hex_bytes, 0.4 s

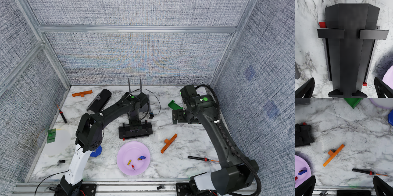R 192 654 404, 0 95 30, 100 0 1, 95. L -71 814 476, 1 100 5, 18 5 -98, 95. Camera 887, 0 76 65, 100 -1 0

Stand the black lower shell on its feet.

8008008008008008000007FA80580680A7FC7EC000
